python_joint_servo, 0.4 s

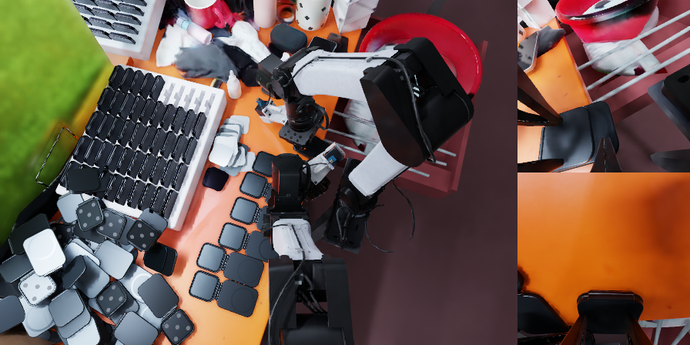R joints -30 90 45 -57 5 -19, 154 -322 23, -22 4 -97, -18 -98 0, 37. L joints -68 127 62 28 31 38, 110 -288 17, -22 -83 -51, -88 39 -27, 0. Camera 146 7 770, 11 -28 -96, -93 -36 0
right.servo_j([-0.516, 1.575, 0.777, -0.987, 0.080, -0.325])
right.gripper.move(0.037)
left.servo_j([-1.192, 2.210, 1.080, 0.497, 0.536, 0.665])
left.gripper.move(0.000)

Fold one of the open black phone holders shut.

right.servo_j([-0.504, 1.634, 0.856, -1.054, 0.076, -0.314])
right.gripper.move(0.078)
left.servo_j([-1.210, 2.143, 1.072, 0.493, 0.527, 0.655])
